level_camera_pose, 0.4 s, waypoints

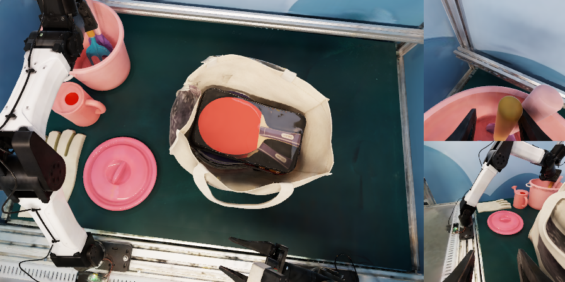R 42 536 -81, -91 18 36, 36 0 93, 50. L -359 612 512, -30 54 79, 93 -2 36, 49. Camera 803, 1 97 25, 100 -1 0
R510634230409518536536500593050 L410653378470554579593498536049

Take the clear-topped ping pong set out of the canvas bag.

L409656377468556576592501538050
